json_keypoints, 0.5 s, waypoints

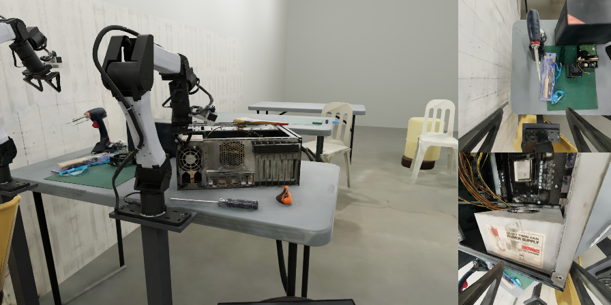R 257 -266 177, 30 10 -95, -83 -47 -31, 92. L 270 354 328, 48 0 -88, -1 -100 -1, 92. Camera -613 -773 393, 90 35 -26, 37 -93 0
{"right": {"points": [221.2, -277.6, 291.2, 303.5, -239.8, 194.7, 211.1, -292.2, 160.0]}, "left": {"points": [212.3, 353.4, 433.5, 269.8, 297.8, 328.1, 270.5, 409.6, 328.7]}}

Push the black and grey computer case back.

{"right": {"points": [244.0, -246.2, 301.5, 333.7, -211.0, 210.7, 238.9, -253.6, 169.5]}}
